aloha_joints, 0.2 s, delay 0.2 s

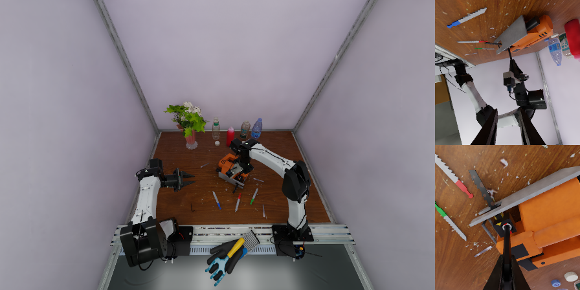R joints 40 116 101 -75 0 -85, 308 -67 117, 1 -1 -100, 84 55 0, 9. L joints 15 66 50 -67 64 -81, 214 208 210, 27 -85 -45, 95 18 24, 26. Camera -116 87 895, 63 -1 -78, -1 -100 1
[0.259, 1.155, 0.867, -1.176, 1.108, -1.422, 0.29, 0.695, 2.032, 1.769, -1.304, -0.002, -1.488, 0.10]

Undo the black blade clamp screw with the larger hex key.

[0.259, 1.155, 0.867, -1.176, 1.108, -1.422, 0.30, 0.695, 2.037, 1.771, -1.300, -0.011, -1.494, 0.00]
